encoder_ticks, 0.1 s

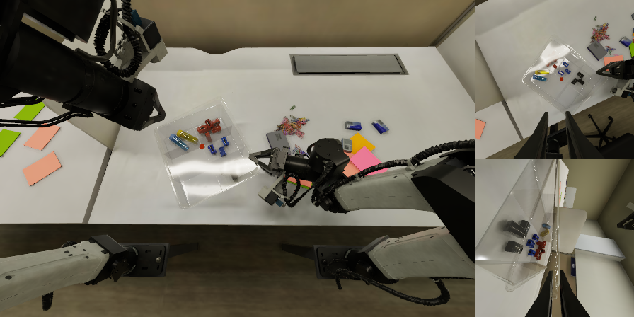R joints 29 101 21 67 -43 -106, 263 -34 101, 30 94 -16, -8 19 98, 10. L joints -29 83 101 -83 -2 -3, 268 165 293, 40 -18 -90, -43 -90 0, 25. Camera 57 5 554, 41 1 -91, 1 -100 -1
2375,3195,2285,2816,1556,840,10,1713,2988,3199,1107,2028,2011,25

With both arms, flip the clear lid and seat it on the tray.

2374,3197,2291,2814,1553,857,34,1713,2988,3199,1107,2028,2011,25
